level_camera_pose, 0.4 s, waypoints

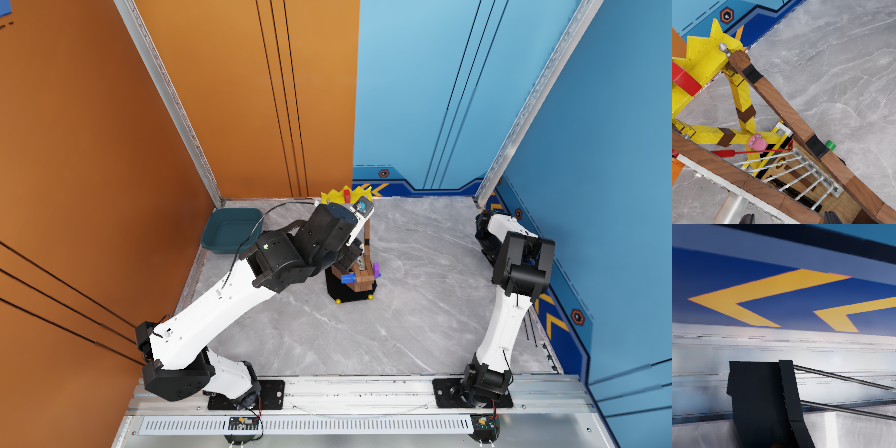R 578 837 483, 61 73 -30, -5 -34 -94, 48. L 25 501 382, 41 59 69, 73 25 -64, 32. Camera 876, -1 76 64, 100 1 0
R645709371561573470495466406048 L506625345541559569573525436032

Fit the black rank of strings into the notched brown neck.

R645710370561573470494466406048
